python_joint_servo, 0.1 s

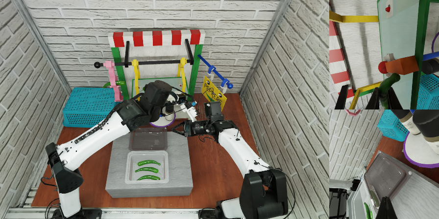R joints 10 81 61 -29 -59 10, 307 -103 237, 18 90 -40, 49 -44 -75, 0. L joints -53 109 118 -37 -47 69, 404 -23 385, 94 -4 -34, -34 3 -94, 11. Camera -115 -57 903, 62 0 -78, 0 -100 1
right.servo_j([0.179, 1.415, 1.058, -0.512, -1.021, 0.168])
right.gripper.move(0.000)
left.servo_j([-0.919, 1.901, 2.051, -0.654, -0.812, 1.209])
left.gripper.move(0.011)

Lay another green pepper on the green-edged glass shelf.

left.servo_j([-0.914, 1.859, 2.015, -0.589, -0.808, 1.216])
left.gripper.move(0.007)
